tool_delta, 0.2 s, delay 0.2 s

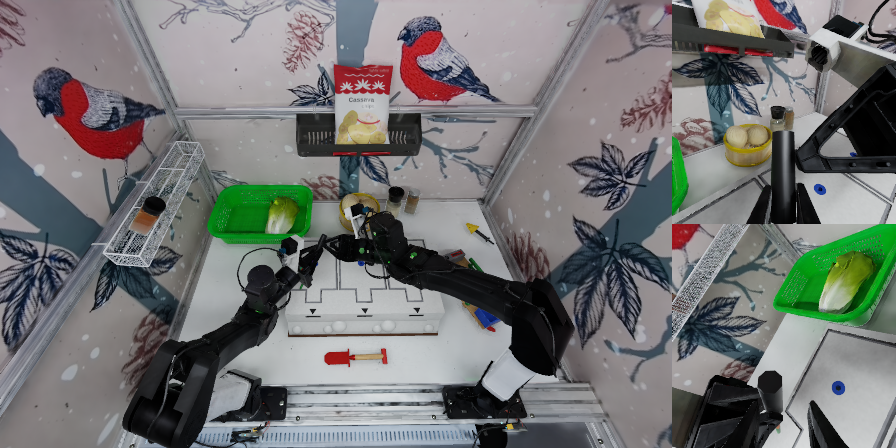R -16 620 451, -84 35 42, 53 69 49, 34. L -54 636 442, 66 -4 75, 75 -8 -66, 16. Camera 878, 0 76 65, 100 0 0

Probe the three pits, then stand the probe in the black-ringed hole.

R509492519502502499499 L500500500500500500484
